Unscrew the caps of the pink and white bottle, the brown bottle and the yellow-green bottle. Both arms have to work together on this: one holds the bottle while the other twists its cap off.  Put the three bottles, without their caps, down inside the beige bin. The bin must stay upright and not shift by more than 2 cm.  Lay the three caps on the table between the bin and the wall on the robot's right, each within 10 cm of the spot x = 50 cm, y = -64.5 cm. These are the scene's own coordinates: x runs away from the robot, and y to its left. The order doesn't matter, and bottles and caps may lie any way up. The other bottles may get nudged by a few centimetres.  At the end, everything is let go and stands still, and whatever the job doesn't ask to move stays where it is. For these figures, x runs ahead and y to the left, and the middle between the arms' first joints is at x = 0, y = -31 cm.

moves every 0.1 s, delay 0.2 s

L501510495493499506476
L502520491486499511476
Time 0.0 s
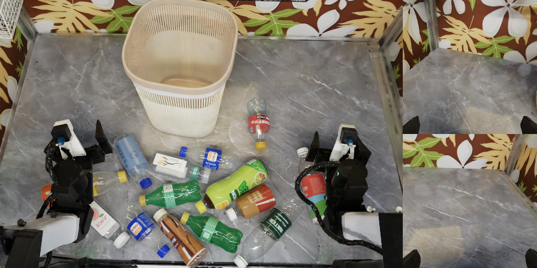C566 R589703347520527594598491482095 L426692348481514597598493521095

L509523483479501519488
L516523477476503526500
L523519472474507531500
L525519470472509534500
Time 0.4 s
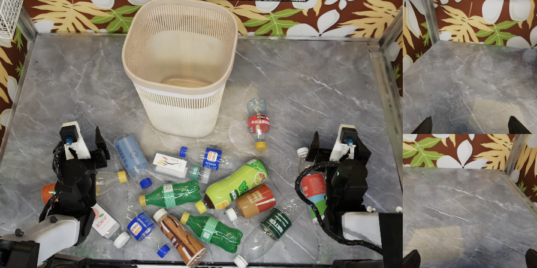C566 R589703347520527594598491482095 L429695345480523595598505519072

L525516469472512537500
L525513467472513538500
L524514464471516541500
L523513461470519542500
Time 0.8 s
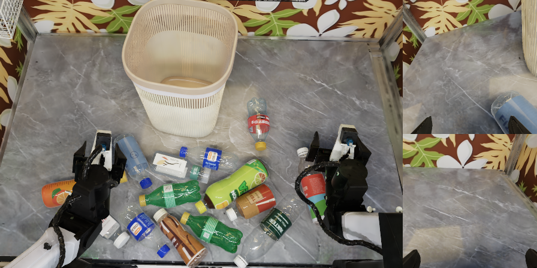C566 R589703347520527594598491482095 L441697337486537592593536499072

L521511457470522544500
L521509455470525545500
L522509451470529546500
L522509448469532548500
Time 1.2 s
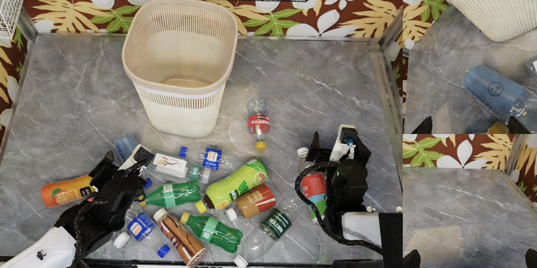C566 R589703347520527594598491482095 L455698326493555583569563464072

L523508443468536549500
L525505440467539549500
L527505435466541547500
L527505432464543546500
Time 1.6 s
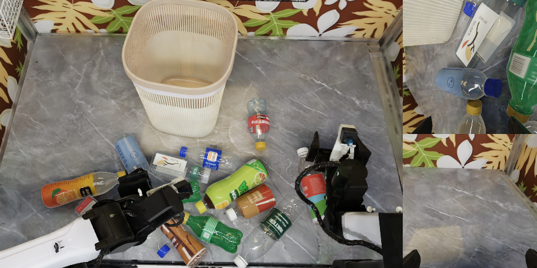C566 R589703347520527594598491482095 L468699314496571570526568432072

L528505431464543544500
L528504432464543542500
L526507442470537534500
L523509452475531527500
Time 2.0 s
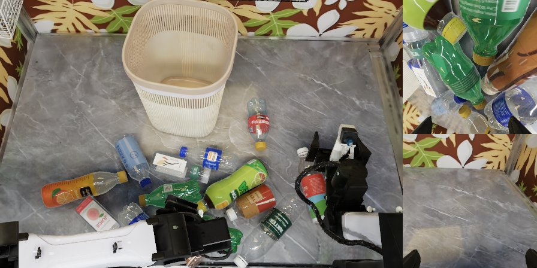C566 R589703347520527594598491482095 L486700295490587548465542416072

L506513469483520521500
L495515481489512518500
L485510490494506514500
L484504494496503511500
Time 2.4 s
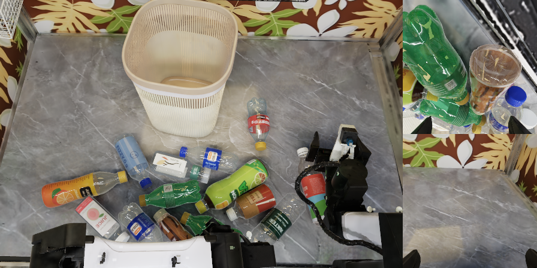C566 R589703347520527594598491482095 L501704279482594530430509429072

L485499495498502508500
L485498496498501508500
L485498496498501508500
L485498496499501508500
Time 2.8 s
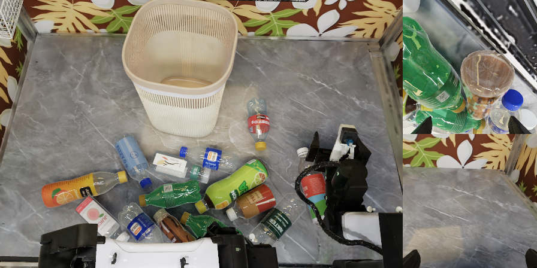C566 R589703347520527594598491482095 L501706278480594528427505431072

L487498497499501507500
L490499498499500506500
L493500499499500504500
L497500500
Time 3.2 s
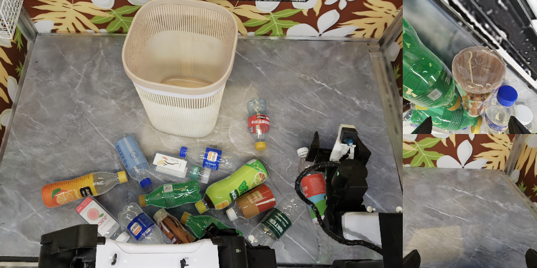C566 R589703347520527594598491482095 L498706277476593527427501432072

hold
hold
hold
hold
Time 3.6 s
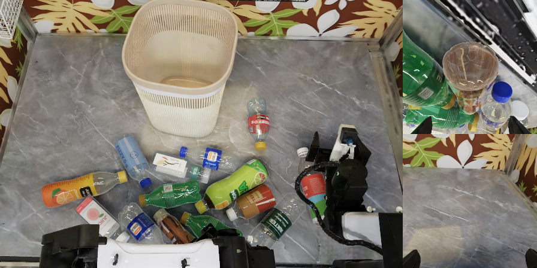C566 R589703347520527594598491482095 L497706277473593527426498432072

hold
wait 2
L507510499501501497500
L513519498501503494500
L510531498501503496500
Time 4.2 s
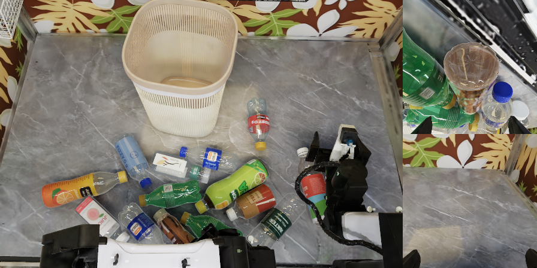C566 R589703347520527594598491482095 L497706277473593527426498432072

L503539497
L500537498501502500500
L500532499
L503524500501501498500
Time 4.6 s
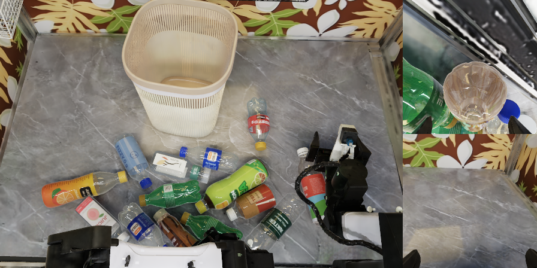C566 R589703347520527594598491482095 L498714276475593527425499434072

L502520500
L500516500501501500500
L498514500
L497510501
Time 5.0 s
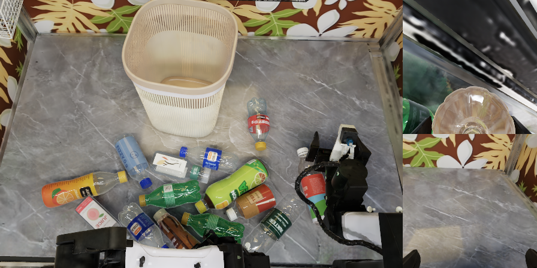C566 R589703347520527594598491482095 L498720276475593527425499434072

L497507500
L497505501
L498505501
L497505501
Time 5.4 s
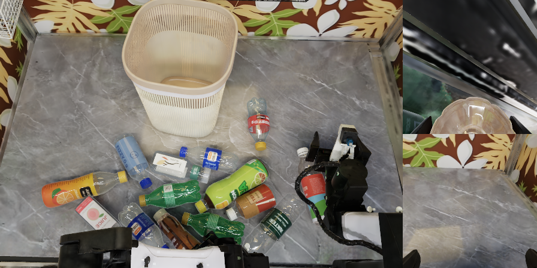C566 R589703347520527594598491482095 L498723276474593527425498434072

L497505501
L497504501
L499502501
hold
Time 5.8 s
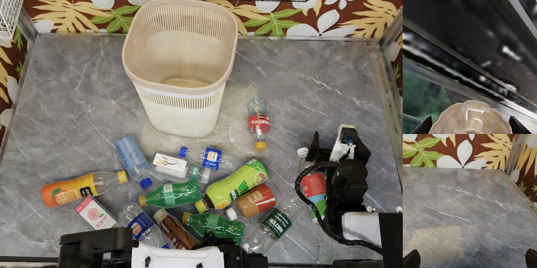C566 R589703347520527594598491482095 L498724276475593527425498434072

hold
R493501499500496505491 L499500500500500500460
R485503497499493509491 L499501500500500500460
R474501493499488516495 L499500500500500501460
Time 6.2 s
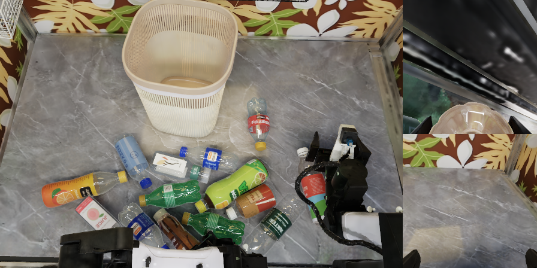C566 R589703347519527594598491482093 L497724276475593528425499434064

R467497490500484521500 L499501500500500500460
R459491486501480526500 L496491500500500502460
R454488483500477529500 L492481499500500504490
R450486479499476531500 L491468501503497504490
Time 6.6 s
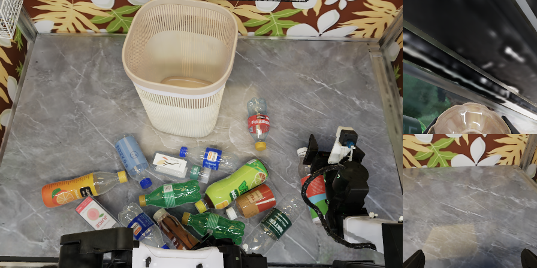C566 R584703346509529595599501490086 L497724276475593528425499434056

R449484477498475532500 L493456503506495502490
R448484475495474532500 L499445506513481491490
R447484474493472532500 L502439508518467481490
R447482473491471531500 L499439513520452472490
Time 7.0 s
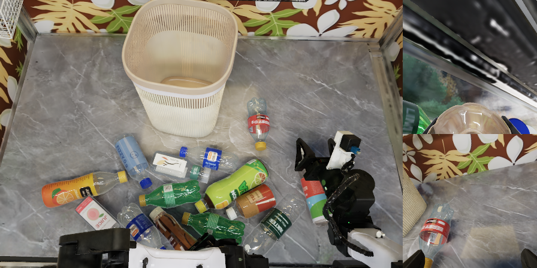C566 R570696340478523595594531514086 L496718276471591530426498433056

R447483471488471530500 L497443517520442465490
R448480470486470529500 L492450521517435461490
R449476470485470528500 L491455524514432458490
R451471472483470527500 L490460527510430456490
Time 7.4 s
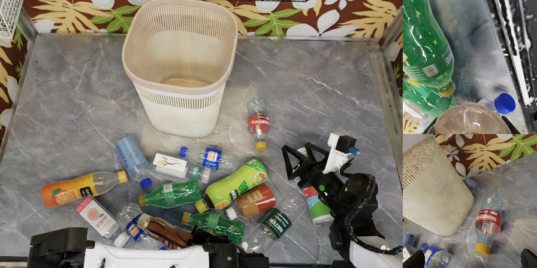C566 R558691335453518586578555531086 L497705278480591535454523414056

R452468472482470526500 L489464527508430455490
R453466471480470525500 L491468528505430453490
R455467469478470523500 L494469529503431450490
R456468469475469521500 L495470531500432448490
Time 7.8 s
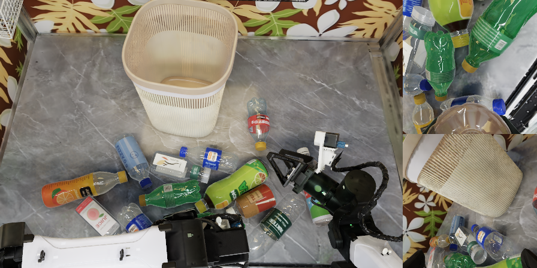C566 R544685327427513567549578539086 L493693286494593537527537411056

R457468470473469519500 L497470531498434445490
R459468473474471516500 L498470531495436442490
R461467476476473513500 L499470532493438440490
R465471483483479510500 L500468533491441437490
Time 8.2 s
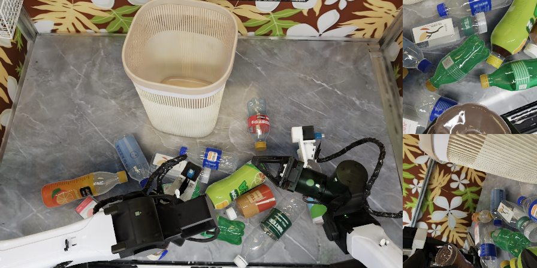C566 R529676318408507537517595525086 L487685296511590541592507460056

R469475489488485507500 L502466535490443435490
R475483492493490504500 L502465536488446433490
R480487494497492503500 L502462537488449431490
R488489497500496502500 L499465535490456437490
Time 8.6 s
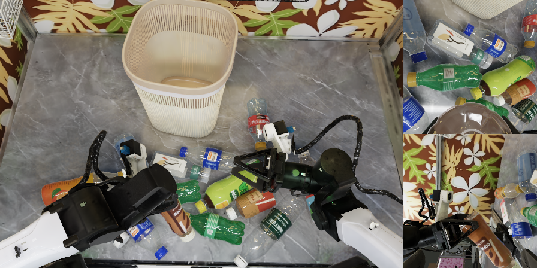C566 R518670314401504516505600507086 L481680306529582548587456523056

R494491500501498502500 L497466532493463442490
R497489500502499502500 L499470525497474456490
R497489501503499502500 L500473520500482467490
R497489501503499502500 L506473513504491478490
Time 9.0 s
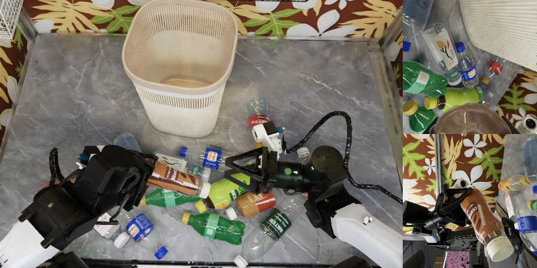C566 R515670313401503512504600503086 L474678316541571558533429563056

R497489501504499502500 L508475509505497484490
R498491500503499502500 L509475507506499488490
R499495499 L508476507507500490490
R499499499 L507477507507500491490
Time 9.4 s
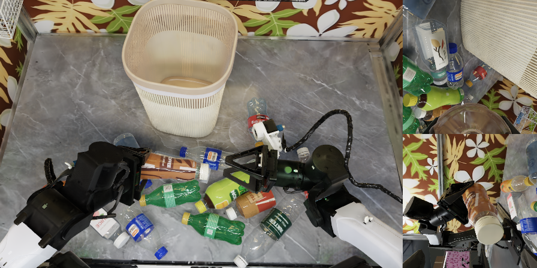C566 R514668313401502512503600505086 L473677319543567560515429568056

L507477507508501491490
L506479506507501492490
L505483505505500494490
L504490503503500497490
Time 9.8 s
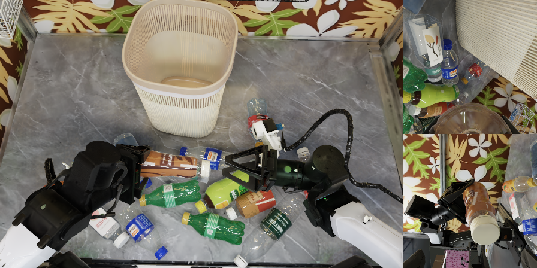C566 R514667313401501511502600506086 L474674319546563562511426567056

L502494502
L501496501
L500497501
L500497500
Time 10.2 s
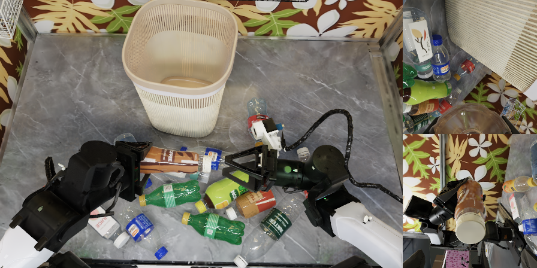C566 R514667313401501511502600506086 L475672320549559564508424564056

L500498500
hold
hold
hold
hold
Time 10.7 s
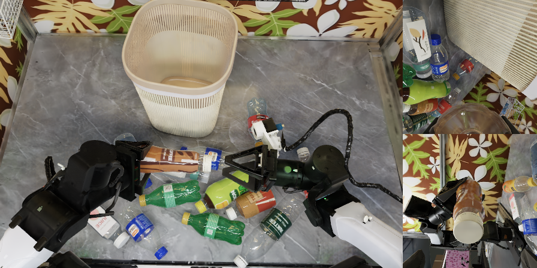C566 R514667313401501511502600506086 L475671321549559564508424564056

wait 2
R492499503500501499500
R484498506
R477497507
R476498508500501499500
R480499507
R484499507500502499500
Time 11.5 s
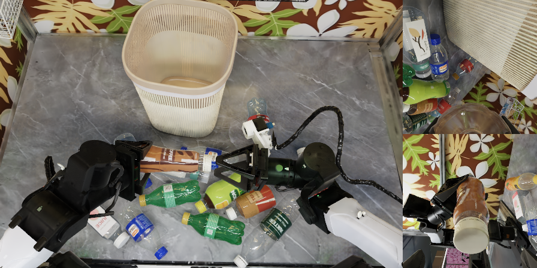C566 R510666312400501508501600506086 L475671321549559564508424564056

R491499507500502499491
R495500507500503499491
R498501506500503499486
R499502505500503499491
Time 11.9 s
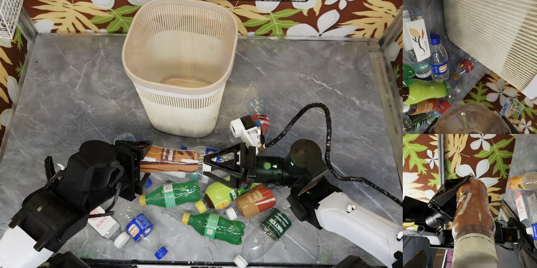C566 R504666313400501506501600506080 L475671321549559564508424564056

R499502505500502499486
R499502504500502499491
R499501504500502499486
R499500502500502499491
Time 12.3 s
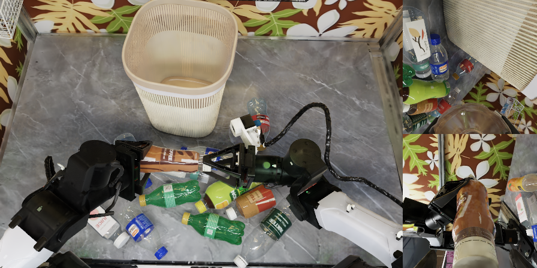C566 R503666313400501507502600506062 L475671321549559564508424564056

R499500501500501500460
R500500500500500500460
R500499500500500500466
R500499500500500500467
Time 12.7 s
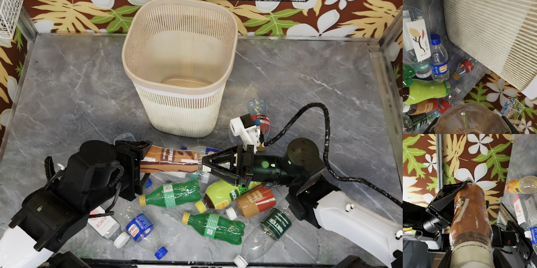C566 R503666314400502509503600505034 L475671321549559564508424564056

R500499500500500500467
R500499500500500500467
R500499500510500500490
R500499500520500499490
R500499500540500498490
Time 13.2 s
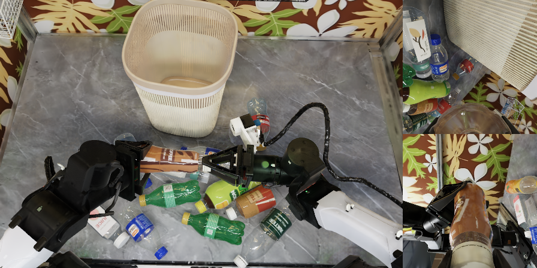C566 R503666314400502509503600505034 L475671321549559564508424564056

R500498500556499497490
R500499500572499495490
R500498499582499495490
R501498499589499494490
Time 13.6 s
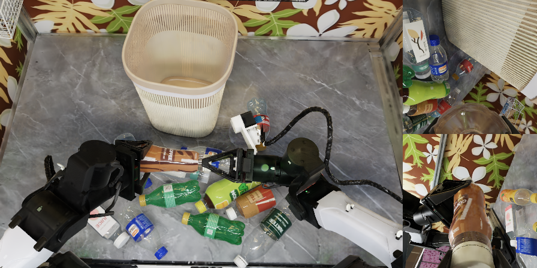C566 R503666314400503509505596527034 L475671321549558565508423563056

R502498498593498494490
R503498498594498494490 L500502499
R505497498596498494490 L501502499
R506497498593499494490
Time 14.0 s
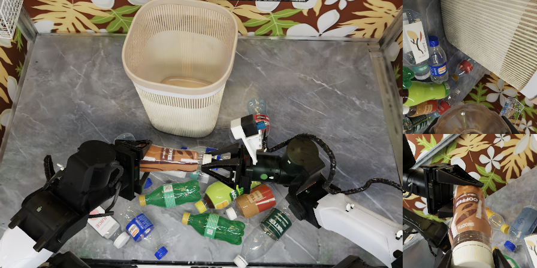C566 R503667314400503509510547588034 L474671321548558565508423563056

R507497498588499495490
R509497497575499496490
R510498495564498496490 L503500500
R514498494548498497490 L502500500
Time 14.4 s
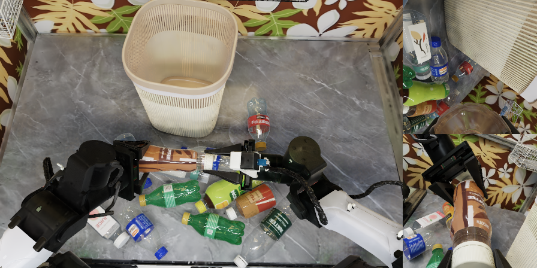C566 R504667315401503510509473596034 L474671321547559565506424565056

R517499494537498498490
R518500494523498499490
R517502494512499500490 L498502500
R514504494505499500490 L498501500
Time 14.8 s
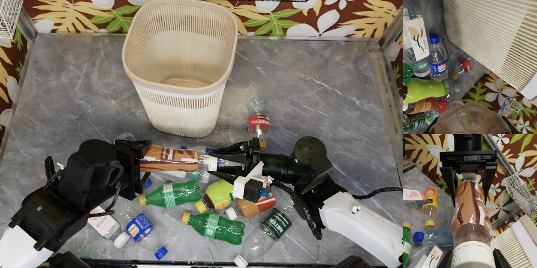C566 R506666314400502509505427568034 L475671321549558565506424564056

R512505494
R508506494
R506506494
R505506494498498499490
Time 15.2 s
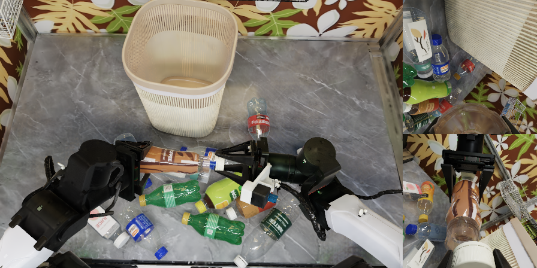C566 R510665314400501510505419558034 L475671320549560564508424564056

R505506494497498499490
R505506495497499499490
R504507496496499499490
R502506497496499499490
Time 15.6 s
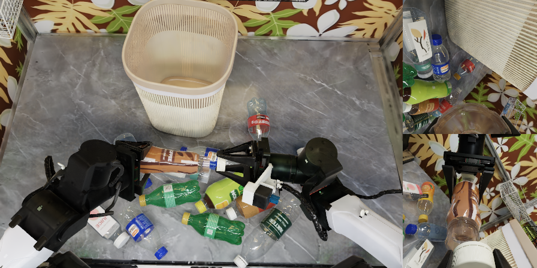C566 R510665314400501509505418557034 L475671320549560564508424564056

R501504499497500500490
R500503500
hold
hold
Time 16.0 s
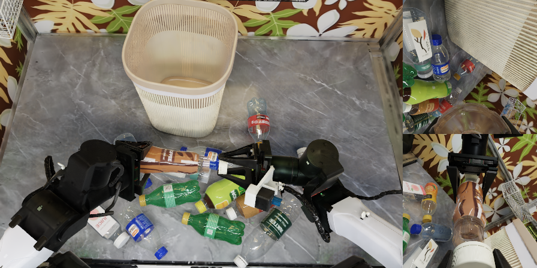C566 R511666313400501508504419558034 L475671320549560564508424564056

hold
hold
hold
hold
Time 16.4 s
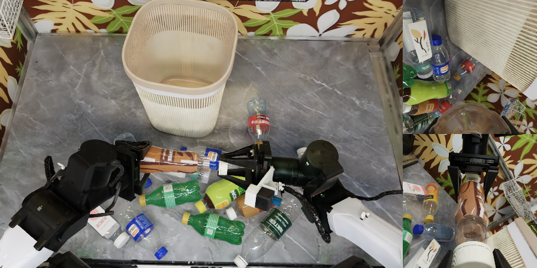C566 R511667312400501508504420560034 L475671320548560564508424564056

hold
hold
hold
hold
